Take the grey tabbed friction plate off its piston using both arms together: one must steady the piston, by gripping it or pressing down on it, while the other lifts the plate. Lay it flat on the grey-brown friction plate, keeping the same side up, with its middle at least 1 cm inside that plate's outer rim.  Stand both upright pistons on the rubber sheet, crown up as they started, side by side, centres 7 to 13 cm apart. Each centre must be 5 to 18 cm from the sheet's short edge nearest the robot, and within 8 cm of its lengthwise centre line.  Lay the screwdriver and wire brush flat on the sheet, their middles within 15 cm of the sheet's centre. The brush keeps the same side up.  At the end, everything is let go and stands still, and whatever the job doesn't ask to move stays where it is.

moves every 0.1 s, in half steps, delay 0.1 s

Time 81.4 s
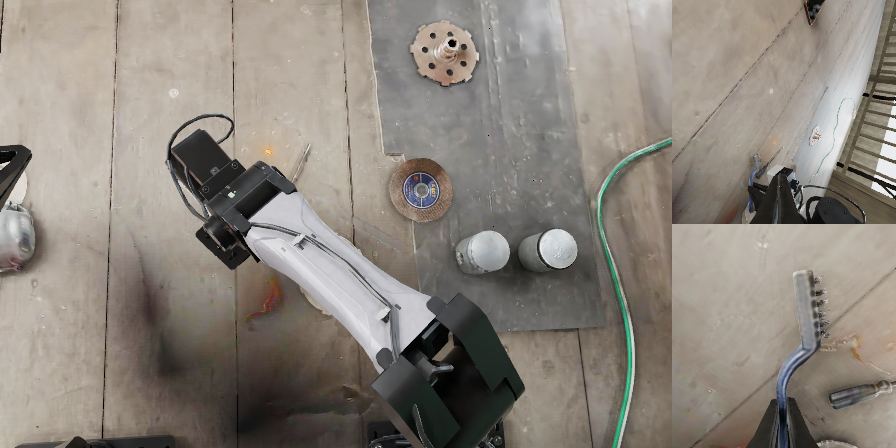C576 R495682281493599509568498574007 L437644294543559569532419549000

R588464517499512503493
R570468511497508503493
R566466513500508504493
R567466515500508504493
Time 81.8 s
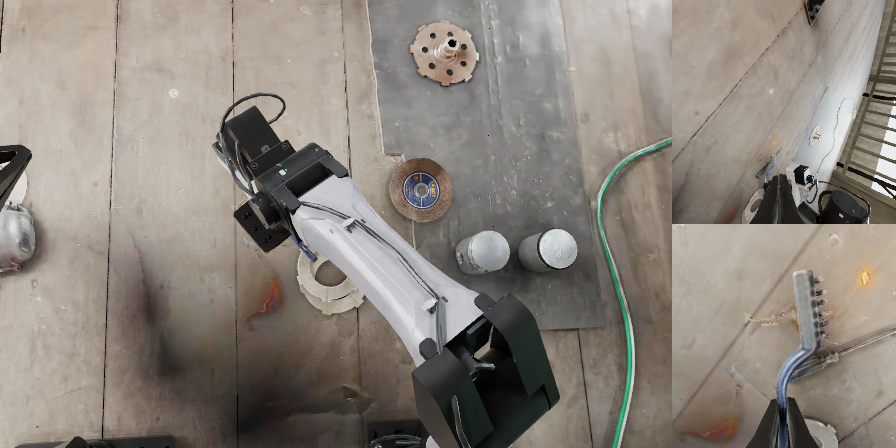C576 R507680286494599510574498567007 L437644294543559569532419549000

R581466515500510504493
R565466514501508506493
R566468513501508506493
R566470511501508506493
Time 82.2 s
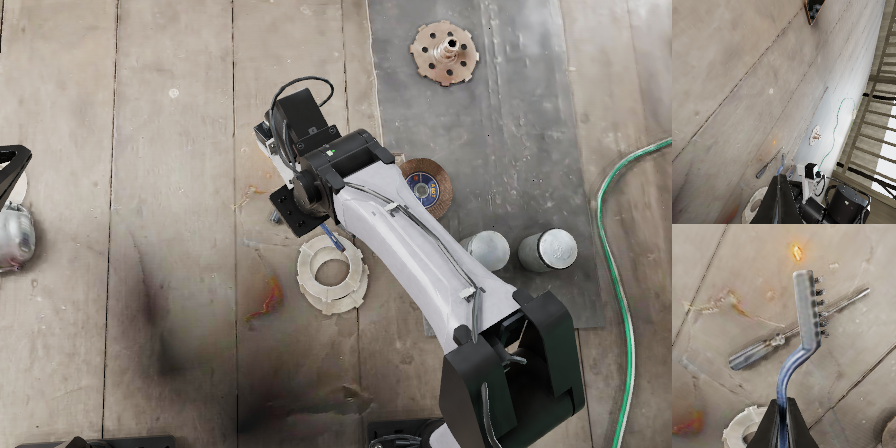C576 R518680290495599510580497560007 L437644294543559569532419549000

R574470516501510506493
R561470511501506506493
R562470513501506506493
R564470512501506506493
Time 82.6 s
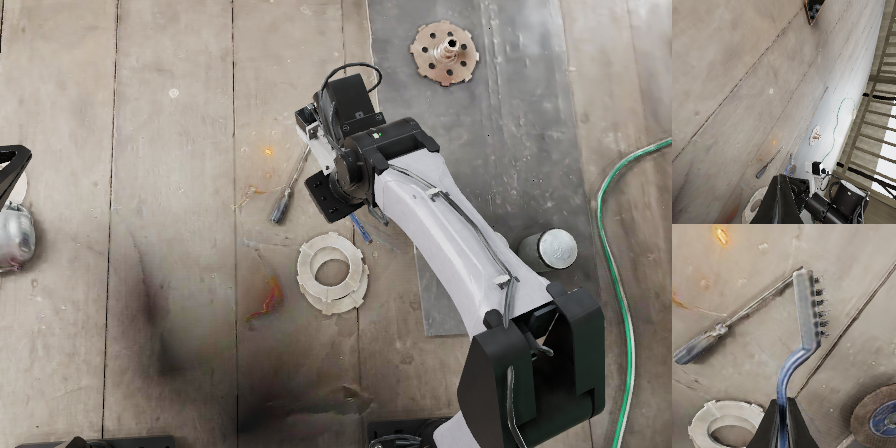C576 R530680295497599510584497554007 L437644294543559569532419549000

R573470517501510506493
R559470511501508506493
R559470511502508506493
R559472516503508507493
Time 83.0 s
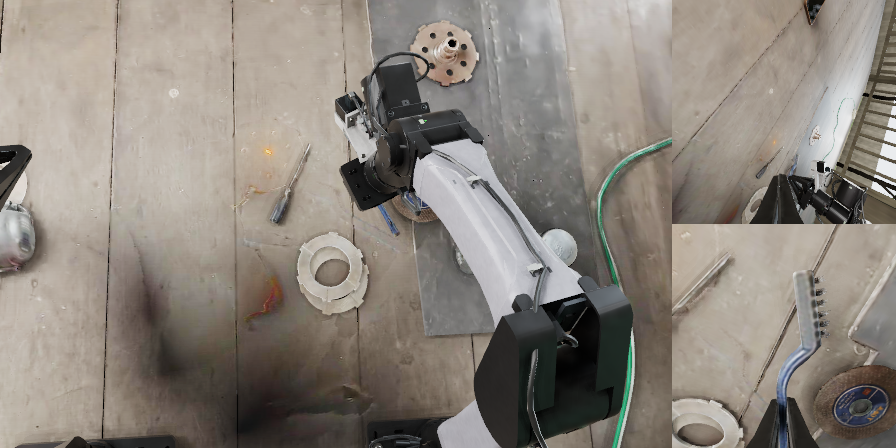C576 R541680298497599510588497547007 L437644294543559569532419549000

R570472522503510507493
R559472520503508507493
R559472525502508506493
R556476528502506506493
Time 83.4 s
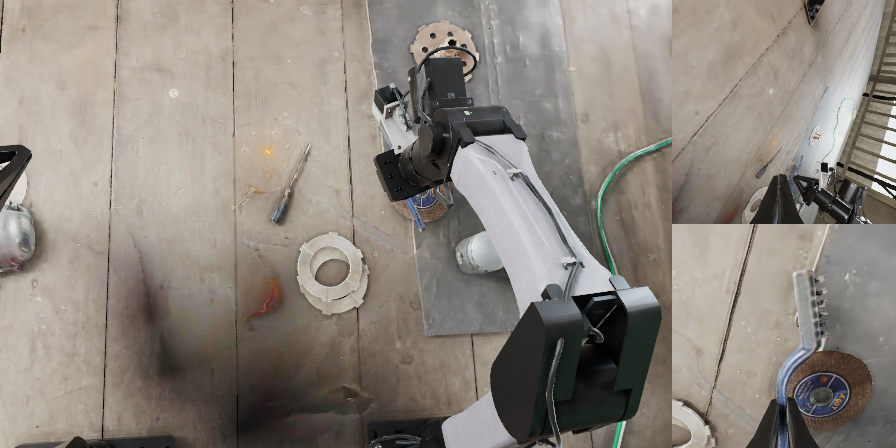C576 R551679301498599511591498540007 L437644294543559569532419549000

R567482530501508506493
R554492520498506505493
R559496516496508506493
R559494520496508506493
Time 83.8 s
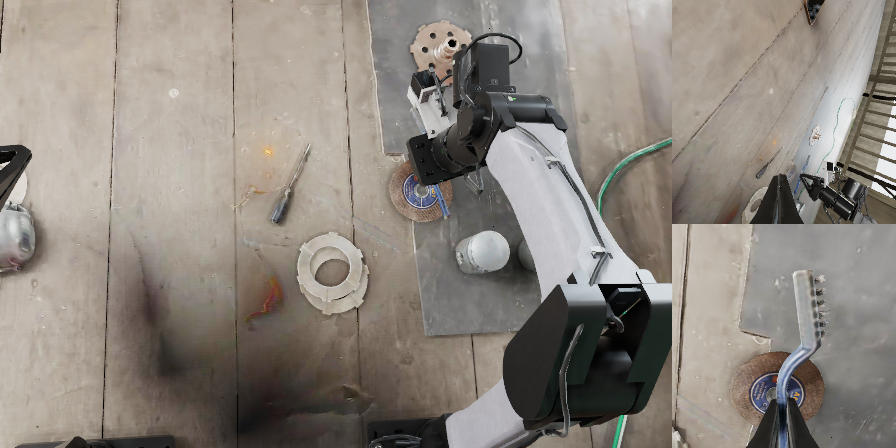C576 R563678307499599513594497533007 L437644294543559569532419549000

R568492527499510507493
R554492520499508507493
R557494517496508506493
R556494519496508506493
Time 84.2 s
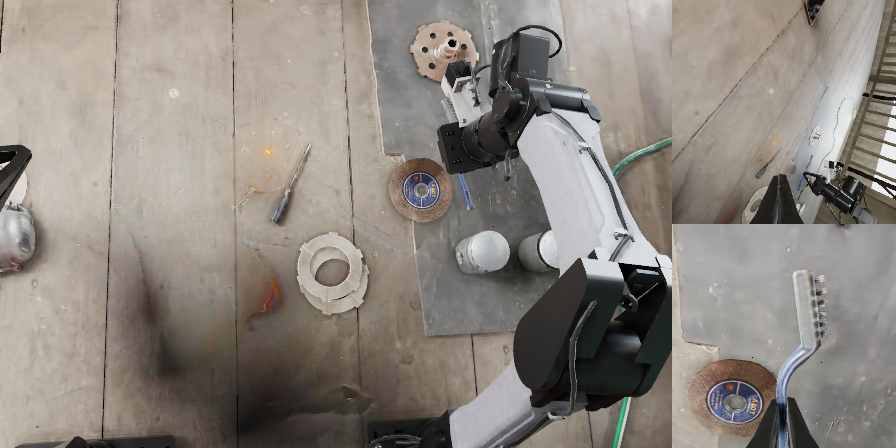C576 R574678311500599514597497525007 L437644294543559569532419549000

R568494527499510507493
R555494518499508507493
R558496514497510508493
R558498519497510508493
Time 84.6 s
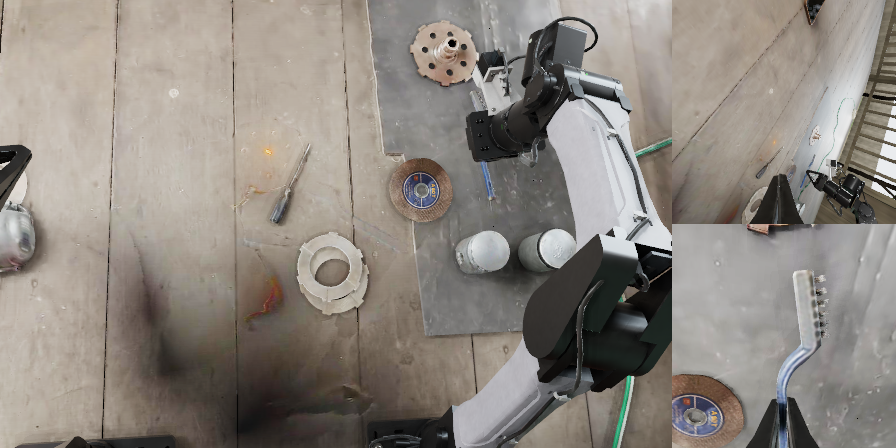C576 R585679316501599514598497518007 L437644294543559569532419549000

R568502525497510508493
R550500515497508508493
R547504508496508506493
R538506508497506508493
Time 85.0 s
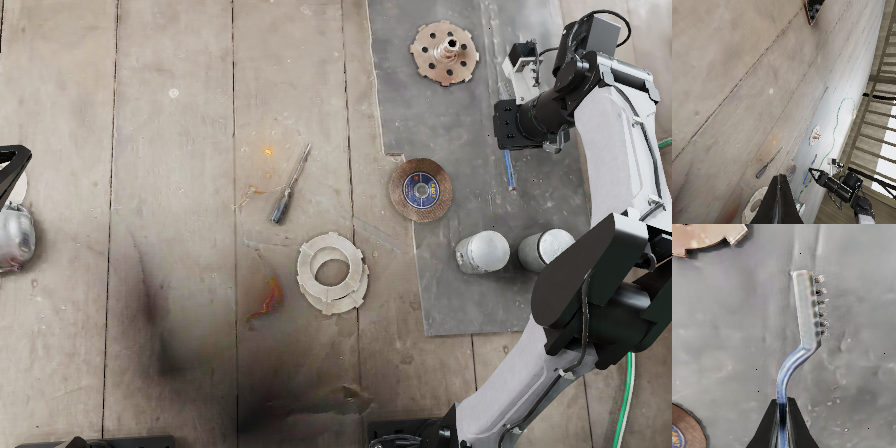C576 R596681321502599514599497510007 L437644294543559569532419549000

R539508514499506507493
R527506508499502507493
R520510502497502508493
R512510502499500507493
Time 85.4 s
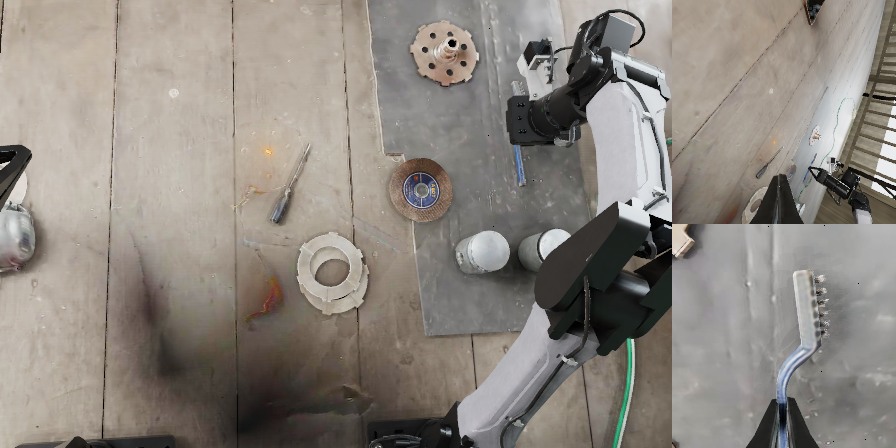C576 R602683323502599513600497506007 L437644294543559569532419549000

R507512506499498507493
R506508504499498507493
R507508506501498506493
R504506505501498506493
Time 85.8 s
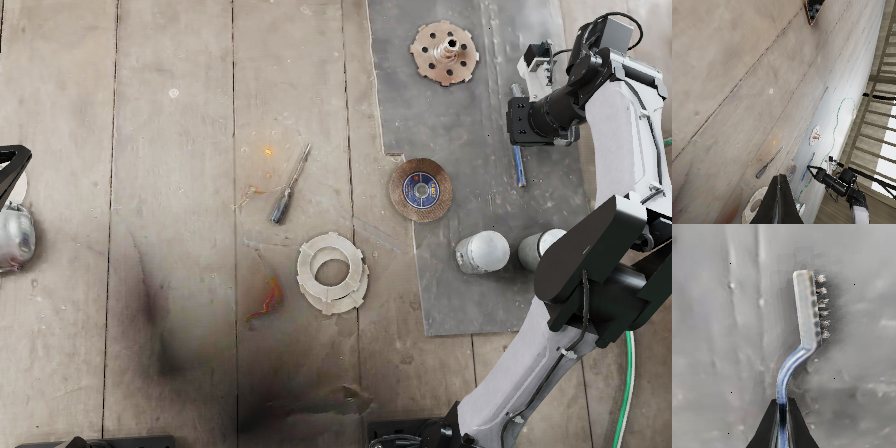C576 R603686324502599512600497506007 L437644294543559569532419549000

R503508503502498506493
R502506506502498506493
R502508506502498506493
R502512504501498506493
R502512504501498506493
R502512504501498506493
R502512504501498506493
R502512504501498506493
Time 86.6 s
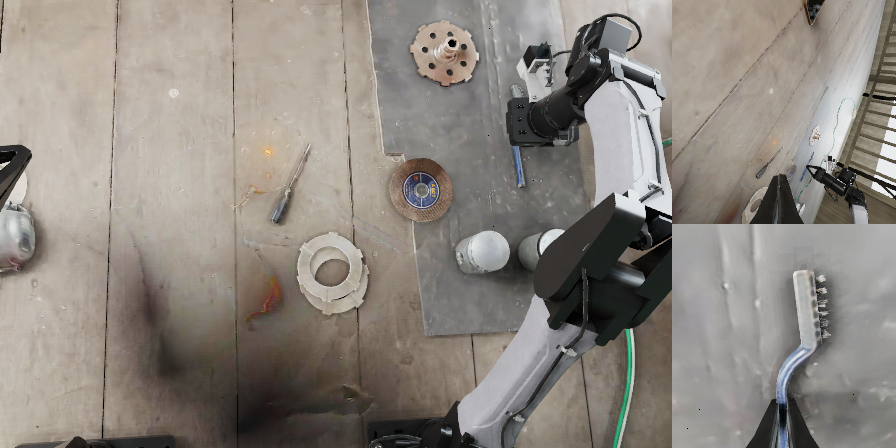C576 R603687324502599511600498505007 L437644294543559569532419549000

R501510502
R499510498
R498510496
R498508496
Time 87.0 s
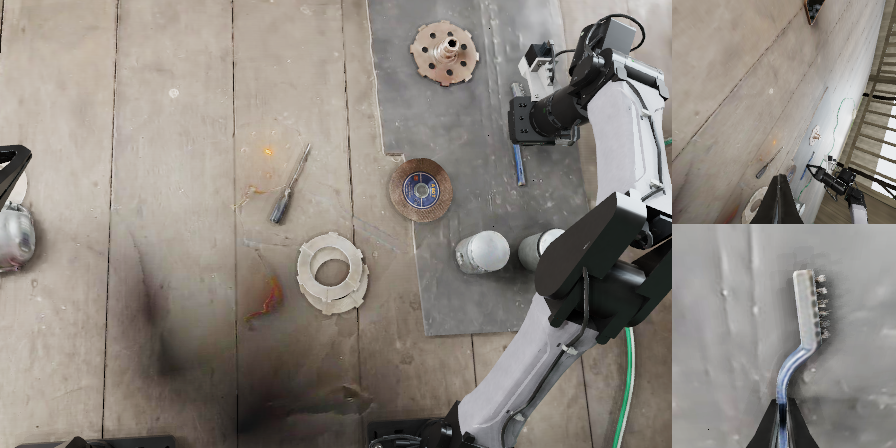C576 R603688325499599513600500506007 L437644294543559569532419549000

R498508496
R498508496
R498508496498500501539
R498508496498500501539
R500508496498500501526
R503510492
